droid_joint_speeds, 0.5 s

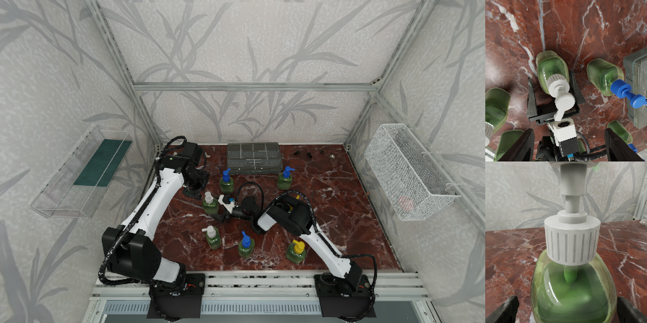R joints 52 147 71 74 -24 -1, 307 199 46, 25 97 -3, 97 -25 0, 82. L joints -13 84 80 -69 4 -86, 303 224 205, 27 -13 -95, 91 -28 30, 59. Camera -115 56 886, 64 1 -77, 1 -100 -1

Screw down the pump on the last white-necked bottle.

[0.00, 0.00, 0.00, 0.00, 0.00, 0.00, 0.13, -0.19, 0.12, -0.04, 0.01, -0.18, 0.00, 0.36]
